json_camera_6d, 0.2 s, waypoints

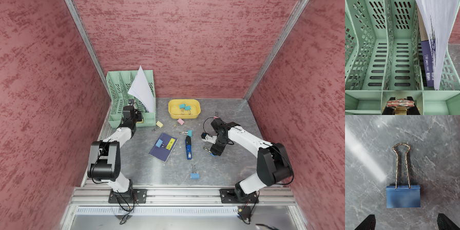R 276 214 882, -1 60 80, 52 -68 52, 73. L -247 -24 937, -7 -43 90, 100 -6 6, 15. Camera 886, 1 -61 -79
{"right": {"position": [0.276, 0.214, 0.882], "rotation": [-0.852, -0.422, 0.310, 0.523, -0.677, 0.517], "gripper": 0.073}, "left": {"position": [-0.247, -0.024, 0.937], "rotation": [-0.027, -0.903, -0.428, 0.997, -0.056, 0.056], "gripper": 0.015}}

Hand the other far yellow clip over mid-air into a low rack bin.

{"right": {"position": [0.278, 0.219, 0.881], "rotation": [-0.855, -0.413, 0.315, 0.519, -0.673, 0.527], "gripper": 0.073}, "left": {"position": [-0.246, -0.024, 0.937], "rotation": [-0.027, -0.903, -0.428, 0.997, -0.056, 0.056], "gripper": 0.000}}
